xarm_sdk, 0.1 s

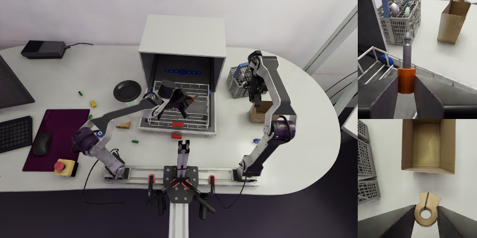R 321 -328 197, 4 -20 -98, -100 2 -5, 22. L 308 -42 199, 46 -71 -52, -87 -47 -13, 17. Camera -188 14 920, 48 0 -88, 2 -100 1
right.set_servo_cartesian([321.0, -328.3, 196.6, -177.3, -11.4, -91.5])
right.set_gripper_position(206)
left.set_servo_cartesian([308.2, -41.5, 198.7, -166.2, -57.3, -73.3])
left.set_gripper_position(157)

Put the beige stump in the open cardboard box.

right.set_servo_cartesian([320.3, -355.8, 185.1, -178.5, -13.2, -96.4])
right.set_gripper_position(104)
left.set_gripper_position(0)
